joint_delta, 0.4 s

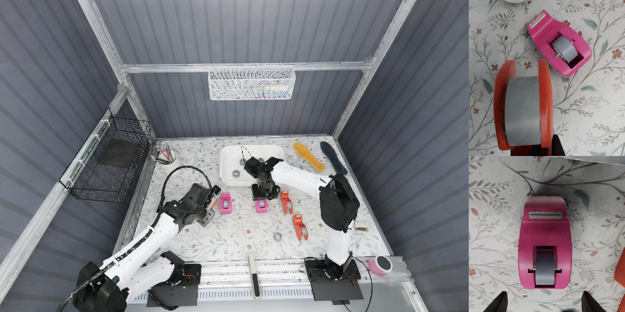R joints 42 112 88 -65 1 36, 277 -60 85, 1 0 -100, 9 -100 0, 60. L joints -32 57 41 -44 -3 11, 213 182 120, 42 -21 -88, -65 -75 -13, 9. Camera -121 66 886, 63 0 -77, -2 -100 -1

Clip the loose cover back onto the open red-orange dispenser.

R500500500500500500501 L567557492457546359491
